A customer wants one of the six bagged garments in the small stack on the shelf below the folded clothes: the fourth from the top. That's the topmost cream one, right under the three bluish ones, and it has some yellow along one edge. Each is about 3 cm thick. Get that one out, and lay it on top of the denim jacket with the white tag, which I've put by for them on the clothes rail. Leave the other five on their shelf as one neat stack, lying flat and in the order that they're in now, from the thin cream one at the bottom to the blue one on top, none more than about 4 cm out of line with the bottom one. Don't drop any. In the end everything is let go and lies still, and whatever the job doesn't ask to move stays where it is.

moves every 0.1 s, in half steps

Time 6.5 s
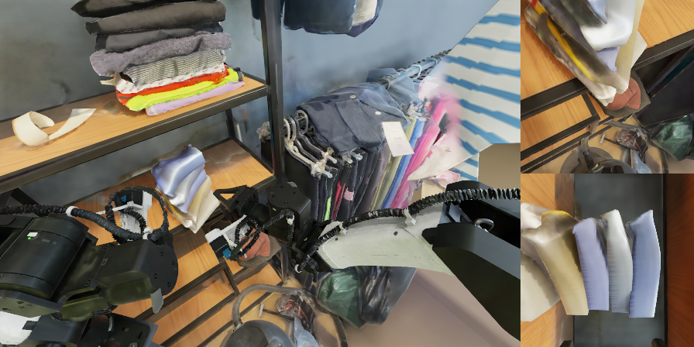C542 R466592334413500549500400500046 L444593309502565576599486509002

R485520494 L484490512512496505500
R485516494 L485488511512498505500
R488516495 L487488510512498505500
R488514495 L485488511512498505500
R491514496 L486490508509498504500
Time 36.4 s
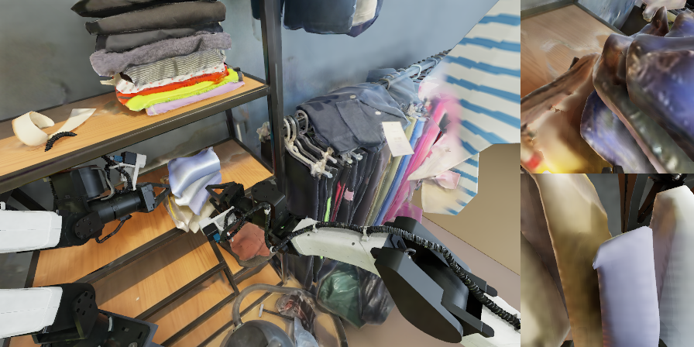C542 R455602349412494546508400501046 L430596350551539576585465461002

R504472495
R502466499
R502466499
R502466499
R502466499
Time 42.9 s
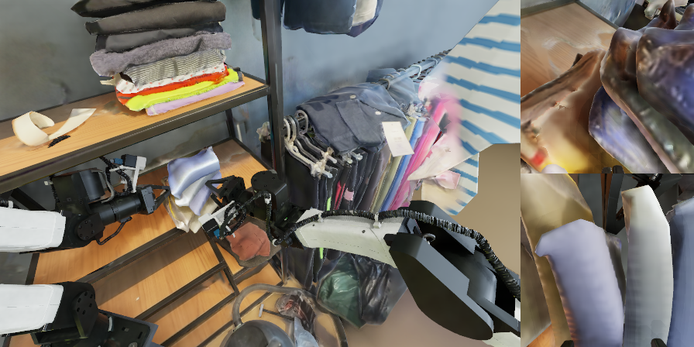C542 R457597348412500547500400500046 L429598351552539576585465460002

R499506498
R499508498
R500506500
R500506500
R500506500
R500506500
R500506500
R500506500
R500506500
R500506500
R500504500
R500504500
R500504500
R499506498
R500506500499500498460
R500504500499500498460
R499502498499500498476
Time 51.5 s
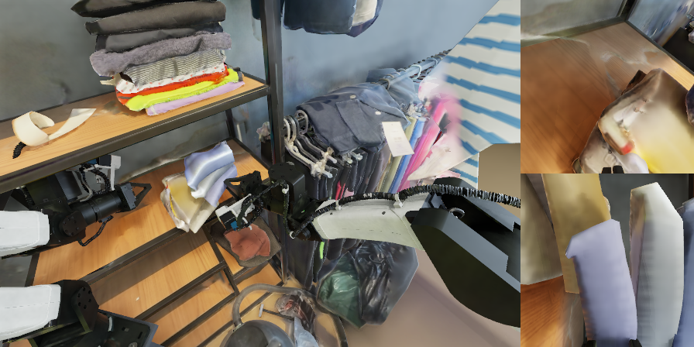C542 R469597352414506551496400505019 L413596352536539585591465477002

R573436535508520507490
R559434524508518507490
R566440532508520507490
R573446535511522507490
R559442527511518507490
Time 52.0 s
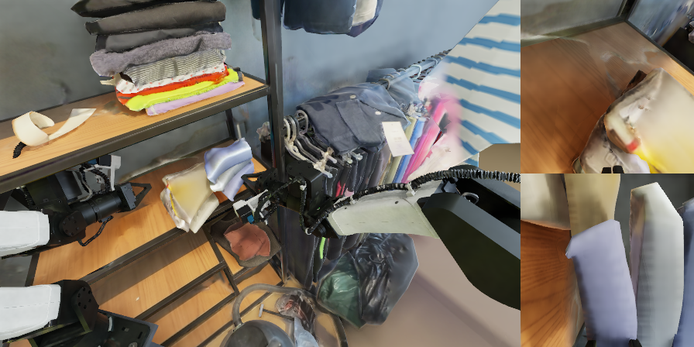C542 R481599357419508558495400506019 L413596352536539585591465477002

R548466524511518507490
R536484519512514509490
R518474508515510510490
R511506503512508509490
R511542503507508505490
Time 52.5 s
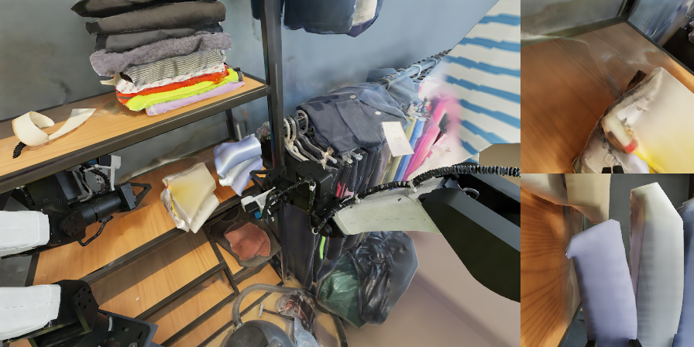C542 R485599360421502561499400502019 L413596352536539585591465477002

R511558503504508502490
R511566503502508499490
R508548507504508502490
R507522508507508505490
R504504511511508507490
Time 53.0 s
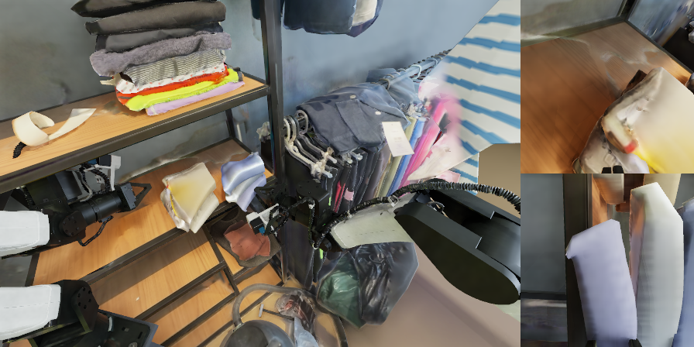C542 R486614359421507562496400506019 L413596352536539585591465477002

R504494511511508507490
R504496511510508506490
R505502509507508505490
R505506509507508505490
R507506508506508503490
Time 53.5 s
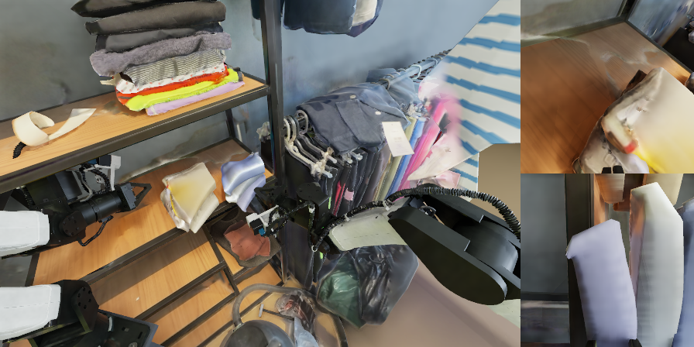C542 R486615360422503562498400503019 L413596352536539585591465477002

R506510506504508502490
R506514506503508501490
R506514506503508501490
R506514506503508501490
R507514505500508500490
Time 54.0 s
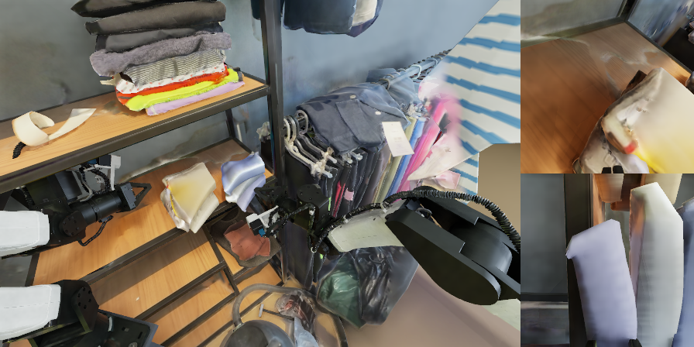C542 R486615360422501562500400501019 L413596353536539585591465477002

R507512505500508500490
R507512505499508498490
R507512505499508498490
R506514503499506498490
R504512502
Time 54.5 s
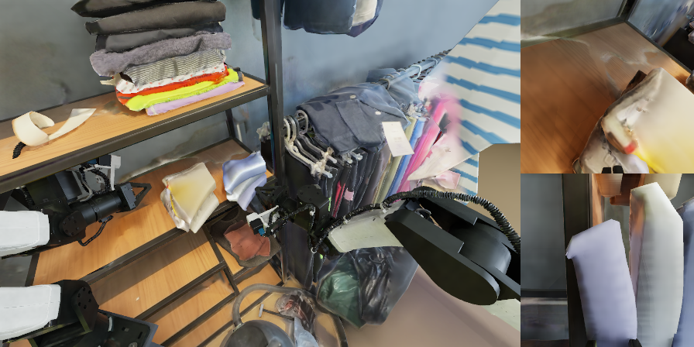C542 R487615361423500564500400500019 L413596353536539585591465477002

R502512499
R501512497
R499512498
R501512497
R501510497
R501512497
R501510497
R501510497
R502510499
R501510497
R499510498
R499510498
R502510499
R502510499
R501510497
R499510498
R499510498
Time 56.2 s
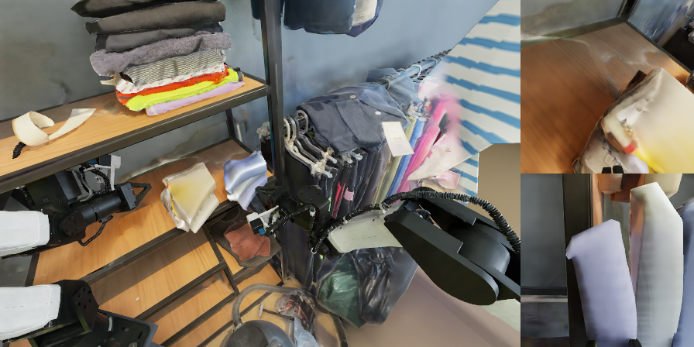C542 R487615361424500565500400500019 L413596353536539585591465477002

R501510497499500498532
R499508498499500498532
R502508499499500498524
R500506500
hold
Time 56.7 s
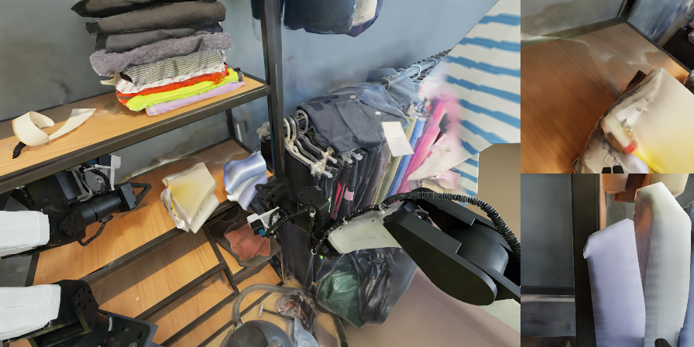C542 R487616361424500565499400500050 L413596353536539585591465477002

hold
R519502485
R537504468
R548484447500498500500
R544430443506494506500
R520366470519494517500
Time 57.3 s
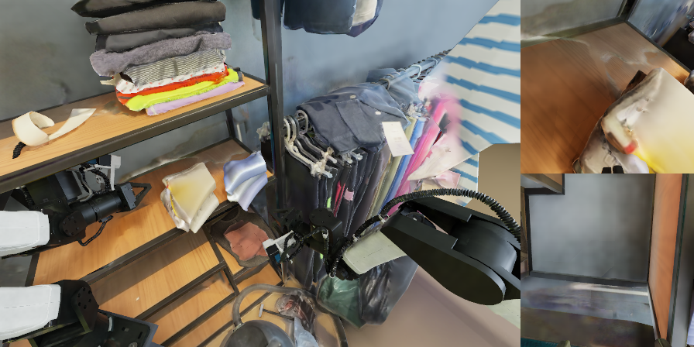C542 R497634349425518564488402513050 L413596353536539585591465477002

R496334500528494525500
R485350513528496525500
R478374485520492519500
R469382458515486514500
R445376448514484513500
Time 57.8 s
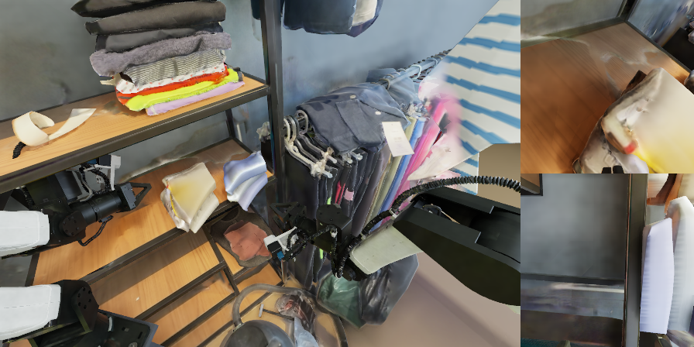C542 R497624347424511564492401508050 L413595353536539585591465477002

R442372462516484516500
R428376462516484516500
R445396476512488514500
R437400474511486512500
R422392473511486512500
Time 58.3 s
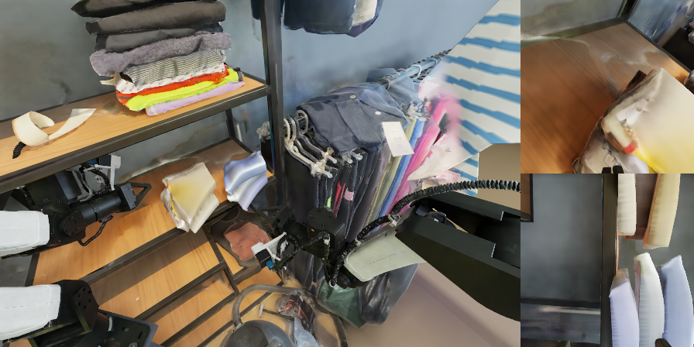C542 R488618339419508558494400505050 L413595353536539585591465477002

R427392477510486513500
R416394485509488511500
R412402495508488509500
R426408503507492508500
R427434509503492505500
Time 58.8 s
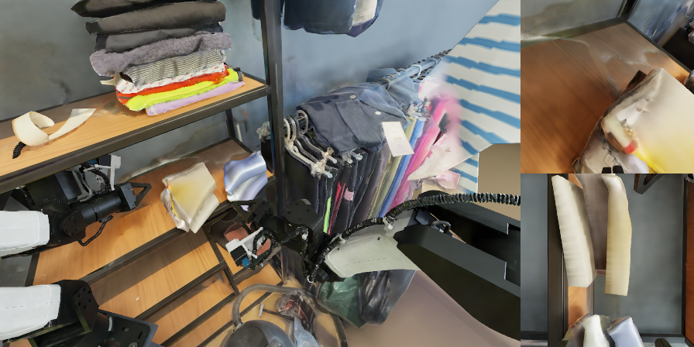C542 R473606336415500552500400500050 L413595353536539585591465477002

R432468513498494501500
R433482520
R442504515495496496500
R453520510493496492500
R461518508493496492500
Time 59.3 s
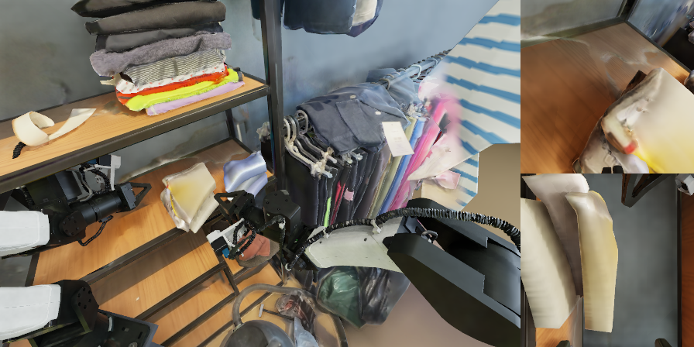C542 R462602341414498550501400499050 L413595353536539585591465477002

R465508508494498494500
R469500506
R472496504
R473496501
R474500503
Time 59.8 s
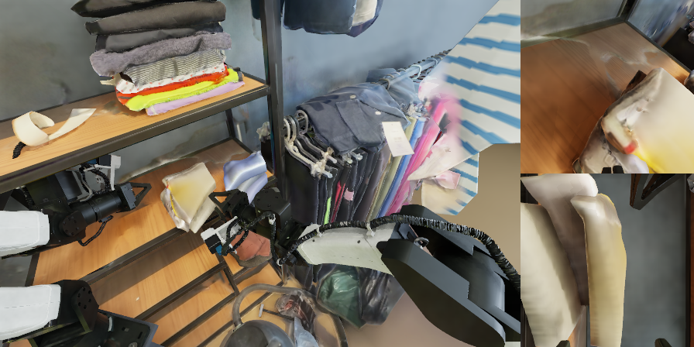C542 R458603343414500550500400500050 L413595353536539585591465477002

R474498503
R480498502
R486496499
R489494497
R488490495
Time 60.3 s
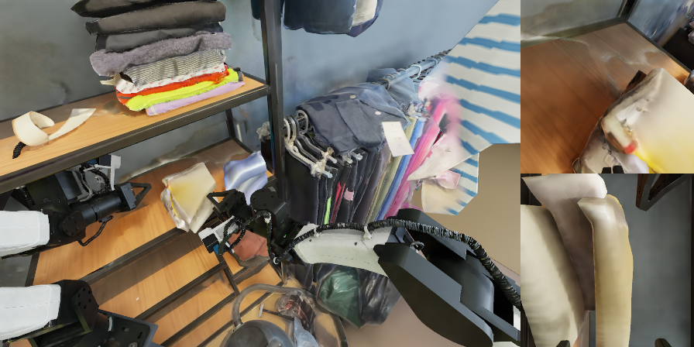C542 R457605344414501550499400501050 L413595353536539585591465477002

R488488495
R488488495
R491490496
R495494496
hold
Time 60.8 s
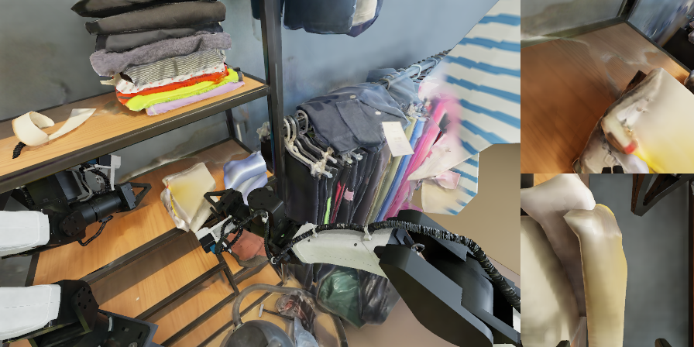C542 R455603343413501550499400500050 L413595353536539585591465477002

hold
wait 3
R496498505
R491498508
R485498511
R483502510
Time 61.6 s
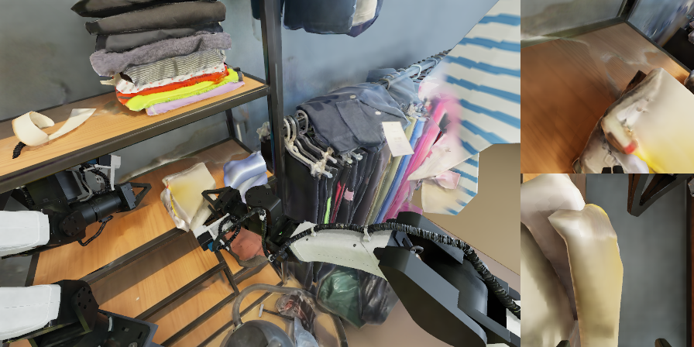C542 R454602344413500550500400500050 L413595353536539585591465477002

R488508507
R487512505
R487512505
R489510504
R488510502
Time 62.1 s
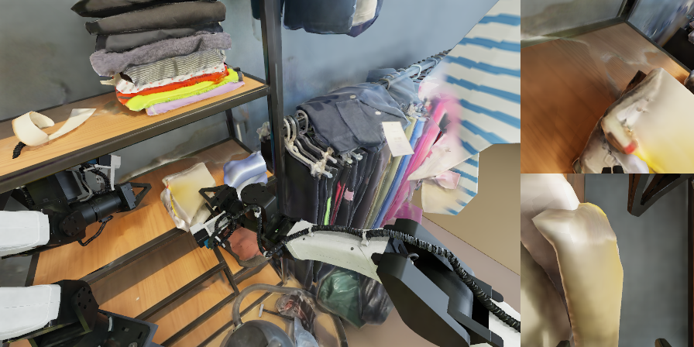C542 R452602346413500550500400500050 L413595353536539585591465477002

R488510502
R489508501
R493510499
R496510498
R497508499
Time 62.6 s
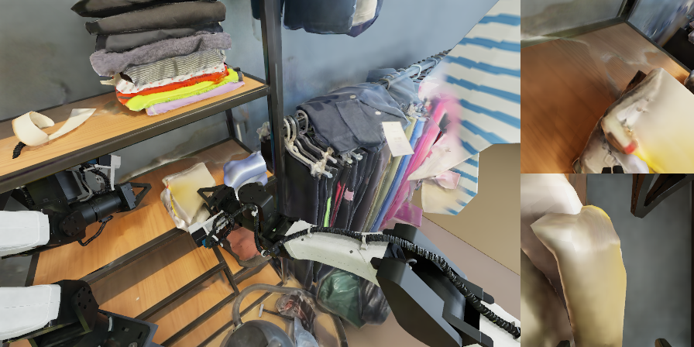C542 R450603346413501550499400500050 L413595353536539585591465477002

R497506499
R497504499
R499504498
hold
hold
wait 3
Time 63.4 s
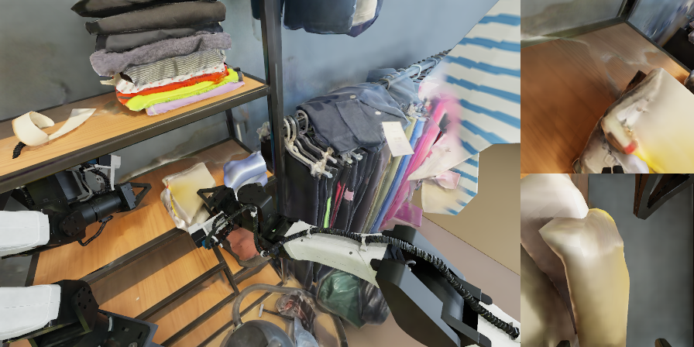C542 R450603346413501550499400501050 L413595353536539585591465477002

R500500500500500500460
R500500500500500500460
R500500500501500502470
R500498500501500502482
R500496500501500502482
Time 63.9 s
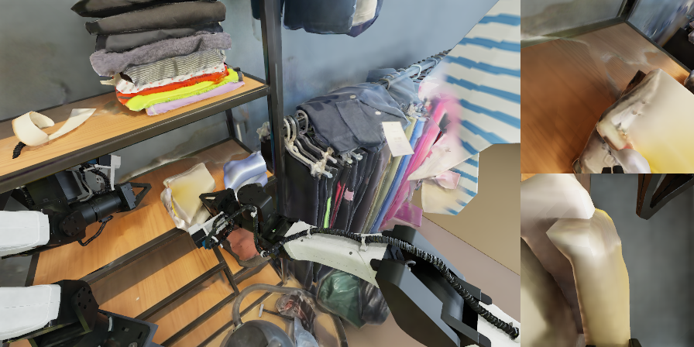C542 R450604346413502550498400501019 L413595353536539585591465477002

R500496500501500502482
R500496500
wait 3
R502476499
R502454499
R507430496
R510406494
R512386493
R512372493
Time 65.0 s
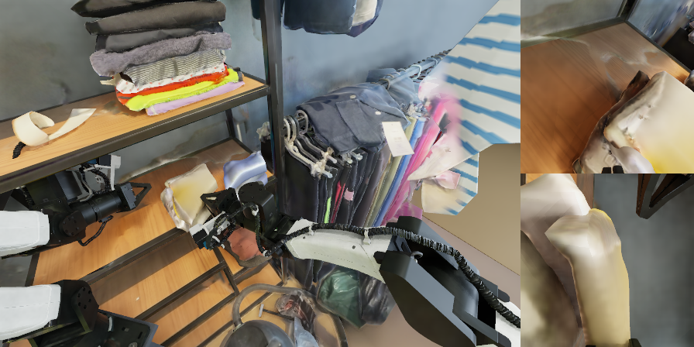C542 R452602345413506550495400503019 L413595353536539585591465477002

R510378497504500507490
R504384500508500509490
R503396501508500509490
R503408501507500508490
R504410502507500508490
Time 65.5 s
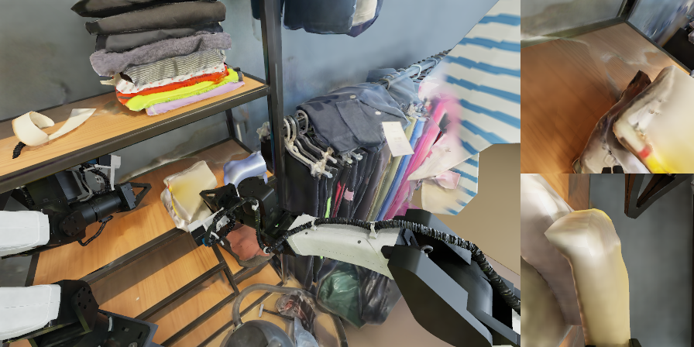C542 R452599344413506550495400504019 L413595353536539585591465477002

R503408501507500508490
R501410502507500508490
R501418502508500509490
R502442503506500506490
R501474502
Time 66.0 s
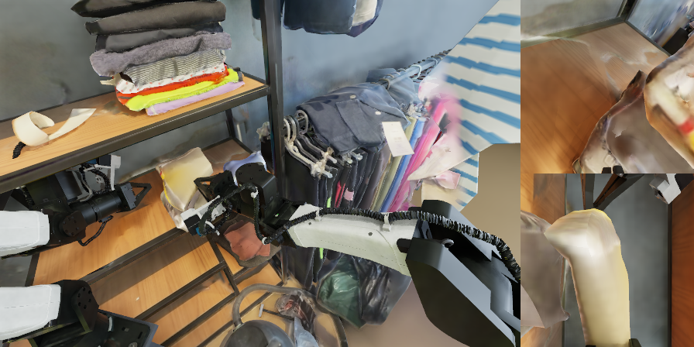C542 R452587344413501550499400501019 L413595353536539585591465477002

hold
R501514502
R501514502
R500514500
R500512500
R500512500
R500512500
R499510498
R499510498
R500510500
R500510500
R500510500
R499510498
R499510498
R499510498
R524500486
R549490472
R550470470
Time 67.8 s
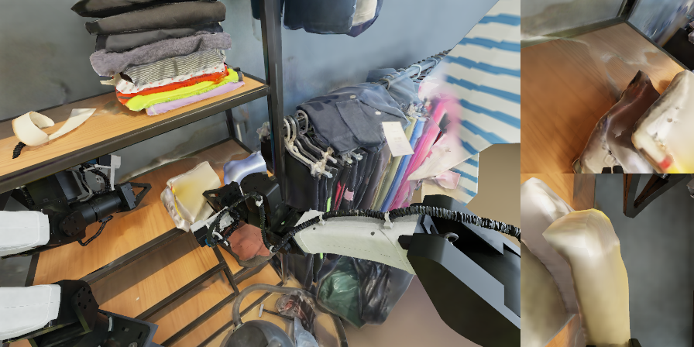C542 R457598341414513549490401508019 L413595353536539585591465477002

R552398470514498517490
R559360474518500524490
R570362470518500524490
R548372484518500524490
R551380485517502522490 L497502495497496499500
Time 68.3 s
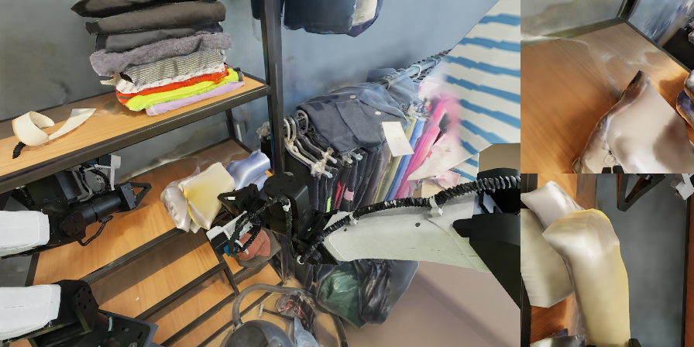C542 R469591334414512550491401507019 L413595353536539585591465477002

R559392478516504521490 L496506489494494501500
R576402468514506517490 L493508483492490502500
R554402481515506519490 L493510483492492502500
R555398487516510521490 L493518479489490501500
R564400487516514521490 L493530472484488500500
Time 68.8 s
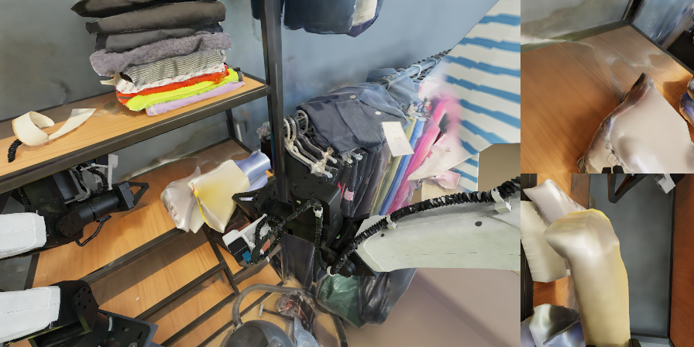C542 R480587327415511551491401507019 L412594352533539586592467480002

R583410481514520517490 L492534465480486502500
R563412494514518517490 L494532469482488501500
R566408499515520519490 L496538472480488502500
R573410500515522519490 L496548472478488501500
R592418492513526515490 L497550470478488501500
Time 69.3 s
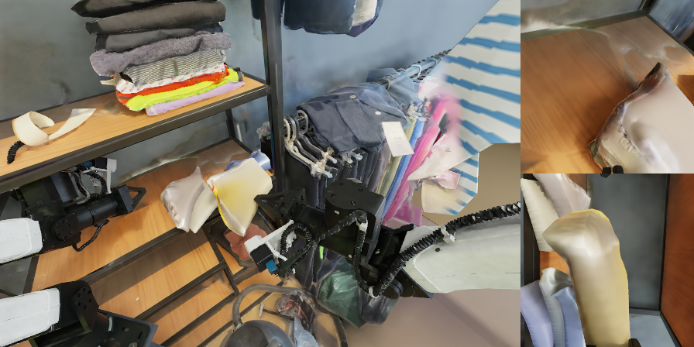C542 R493583322420511559491401507019 L410597349526545585594468488002

R569420500514520517490 L500540475482492501500
R569414509515520519490 L502540478482494501500
R577416514514522517490 L504540482482494501500
R595422513512524514490 L506546483480496502500
R571424512513518515490 L505542484482496501500
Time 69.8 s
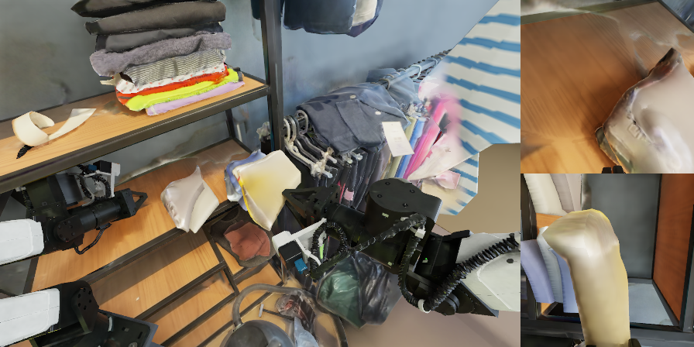C542 R508577322426509567493400506019 L410601348523551583595469492002

R568424519513516515490 L505542484482496501500
R571430524512516514490 L503540485484496500500
R587432529511518512490 L506542485482496501500
R566434523511512512490 L504536486487496501500
R560436526510510510490 L505530488488498500500
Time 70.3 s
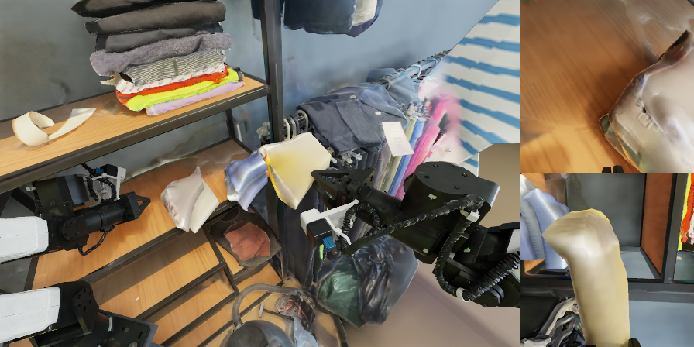C542 R521571327434505575496400503019 L410605347522556580595470495002

R560444528507506508490 L502528487488498500500
R573446535506506506490 L503530489489498501500
R555456524505504504490 L503524489491498500500
R549460521504502502490 L504518491494498501500
R549464521501500502490 L502512492
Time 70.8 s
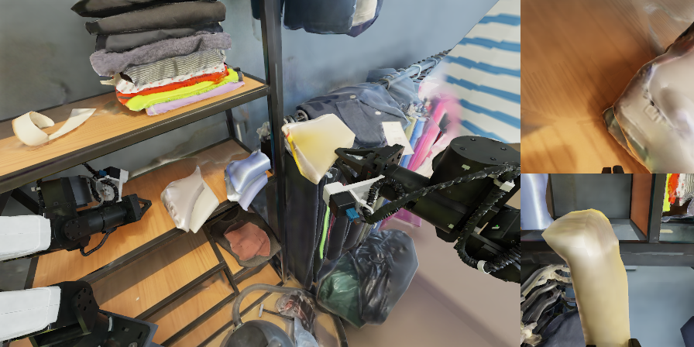C542 R534565334439503579498400502019 L410607347521558578595470497002

R560460528501500502490 L502512492
R551458526 L502512492
R546452529505500504490 L504512491
R541448532507498505490 L504512491
R550438543507498505490 L503508494
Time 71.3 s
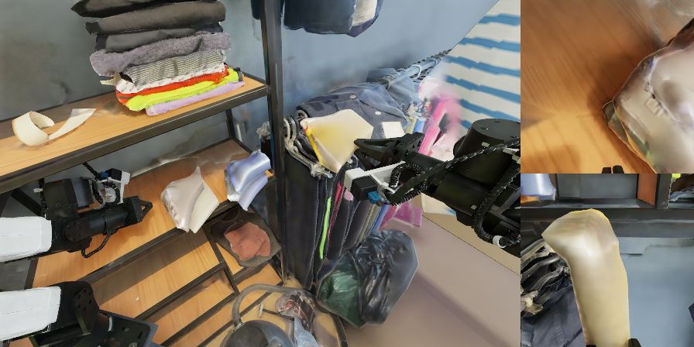C542 R546564341443505582497400505019 L410609346521560578595470497002

R541438536510500506490
R536442539509498504490
R533452546506496503490
R540452558506498503490
R533466550
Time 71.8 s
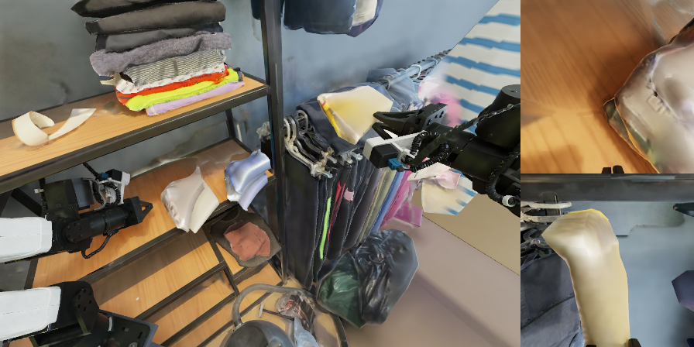C542 R556555351446500584500400500019 L410609345520560577595470498002

R526488554
R523500561497496499490
R527496577497498499490
R526492559
R525492560
